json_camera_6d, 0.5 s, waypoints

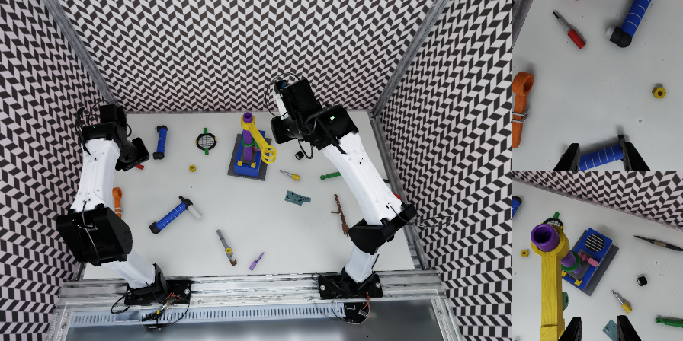R 70 -126 763, -26 -16 95, 93 -33 19, 30. L -382 -31 871, -9 22 97, 86 -48 19, 37. Camera 943, 2 -49 -87
{"right": {"position": [0.070, -0.126, 0.763], "rotation": [-0.279, -0.931, -0.236, 0.925, -0.326, 0.194], "gripper": 0.030}, "left": {"position": [-0.382, -0.031, 0.871], "rotation": [-0.507, -0.849, 0.147, 0.857, -0.480, 0.186], "gripper": 0.037}}

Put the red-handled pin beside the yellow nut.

{"right": {"position": [0.213, -0.072, 0.753], "rotation": [-0.134, -0.988, -0.073, 0.984, -0.141, 0.112], "gripper": 0.059}, "left": {"position": [-0.431, -0.038, 0.960], "rotation": [-0.836, -0.521, 0.173, 0.546, -0.751, 0.373], "gripper": 0.035}}
